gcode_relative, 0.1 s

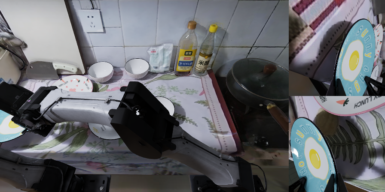R 186 390 67, 29 57 -77, -22 -74 -63, 7. L 138 537 72, 60 -31 -73, 54 -52 66, 4. Camera -88 14 544, 64 1 -77, 0 -100 -1

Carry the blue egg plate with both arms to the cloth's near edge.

T1 G91 G1 X-0.1 Y0.6 Z-4.0 A0.1 B0.0 C0.2 S0.0
T2 G91 G1 X-0.8 Y0.3 Z-3.4 A0.1 B0.1 C0.4 S0.0
